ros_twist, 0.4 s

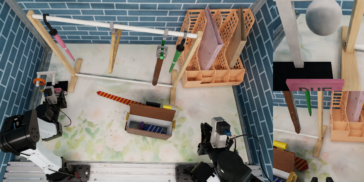R 174 -260 311, 90 13 -41, 14 -99 -1, 10. L 400 414 58, 96 10 -25, 10 -99 0, 43. Camera 53 -17 922, 38 0 -92, 1 -100 0

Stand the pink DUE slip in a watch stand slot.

right_twist: {linear: {x: 0.000, y: 0.000, z: 0.000}, angular: {x: 0.00, y: 0.00, z: 0.00}}
right_gripper: {position: 0.009}
left_twist: {linear: {x: -0.006, y: 0.001, z: -0.012}, angular: {x: 0.00, y: 0.01, z: 0.00}}
left_gripper: {position: 0.033}
